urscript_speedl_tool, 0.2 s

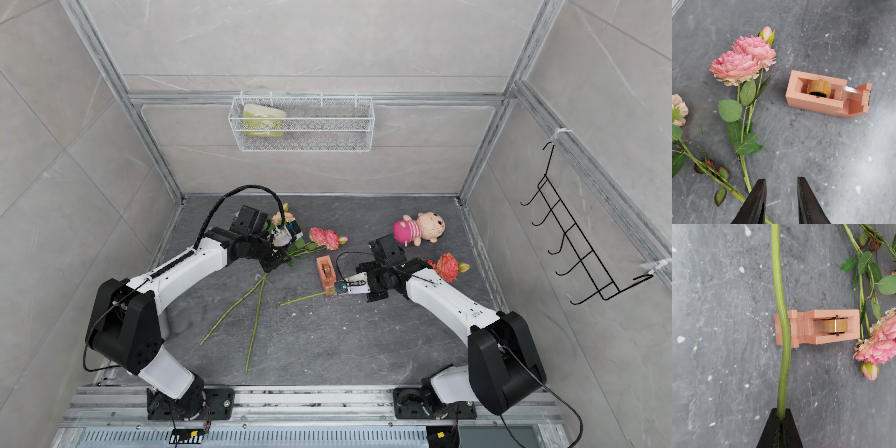R 67 778 416, -47 83 30, -20 -43 88, 4. L -144 745 494, 47 81 35, 51 7 -85, 25. Camera 895, 1 77 64, 100 -1 0

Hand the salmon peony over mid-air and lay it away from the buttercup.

speedl(in_tool([-0.072, -0.105, 0.039, -0.09, -0.17, 0.20]), a=5) # right
rq_move(254) # right
speedl(in_tool([-0.055, -0.083, 0.088, 0.19, -0.13, -0.02]), a=5) # left
rq_move(190) # left
